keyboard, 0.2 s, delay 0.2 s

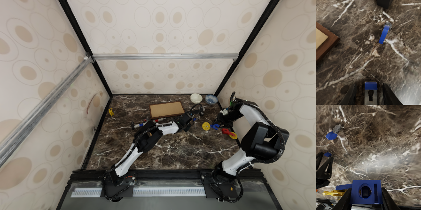R 429 672 365, -30 95 7, 85 30 -43, 40. L 237 775 426, 47 73 49, 71 2 -71, 41. Camera 799, 0 77 63, 100 0 0

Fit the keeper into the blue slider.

R> x40 L> x1
